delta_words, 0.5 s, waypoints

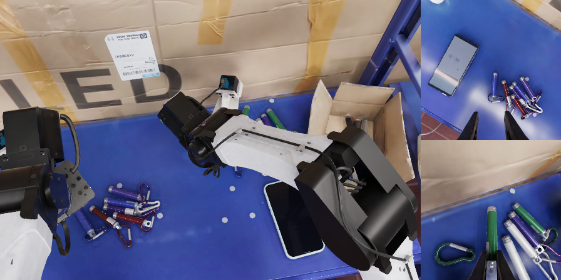R 59 714 414, 37 69 62, 93 -24 -28, 13. L -241 592 213, -27 91 30, 75 1 66, 32. Camera 748, 0 88 48, 100 0 0

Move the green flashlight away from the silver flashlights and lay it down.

R up 14 away 9 tipaway 3 cw 1 tipright 1 close 13 L right 0 tipaway 0 open 1
